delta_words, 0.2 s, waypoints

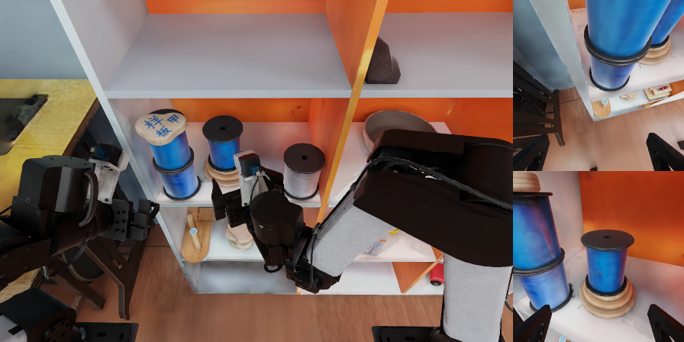R -41 462 382, -41 10 91, 91 2 41, 94. L -240 464 321, 18 67 72, 97 0 -25, 94. Camera 862, -1 76 65, 100 1 0

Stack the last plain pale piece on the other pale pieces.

R right 32 up 3 near 28 tipnear 1 cw 1 tipright 2 open 1 L right 2 up 6 tipaway 1 tipright 1 open 1
